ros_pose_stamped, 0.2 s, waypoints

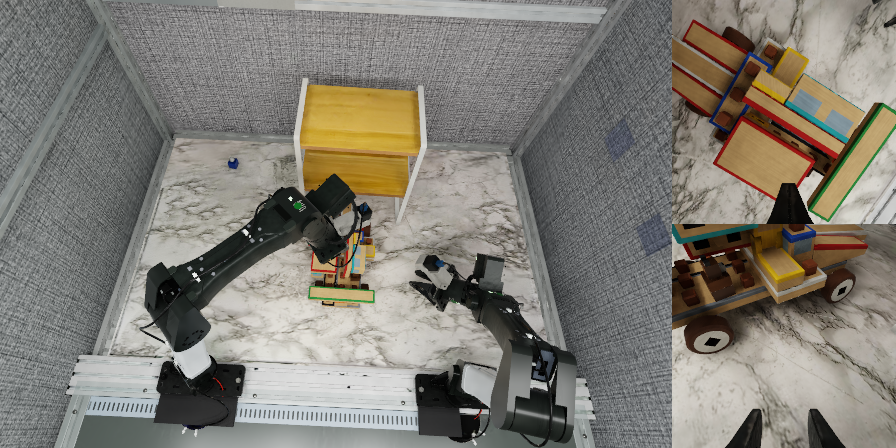R 253 -208 77, 42 74 -52, 87 -49 1, 31. L 275 5 202, 18 -29 -94, -86 -51 0, 0. Camera -91 0 981, 48 0 -88, 4 -100 2
right_pose: {position: {x: 0.2535, y: -0.2085, z: 0.0766}, orientation: {x: -0.752, y: -0.442, z: -0.424, w: 0.242}}
right_gripper: {position: 0.0307}
left_pose: {position: {x: 0.2751, y: 0.0046, z: 0.2020}, orientation: {x: 0.857, y: -0.486, z: 0.150, w: 0.084}}
left_gripper: {position: 0.0000}

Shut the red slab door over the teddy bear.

right_pose: {position: {x: 0.2513, y: -0.2123, z: 0.0727}, orientation: {x: -0.764, y: -0.430, z: -0.419, w: 0.237}}
right_gripper: {position: 0.0298}
left_pose: {position: {x: 0.2743, y: -0.0040, z: 0.1839}, orientation: {x: 0.849, y: -0.501, z: 0.145, w: 0.088}}
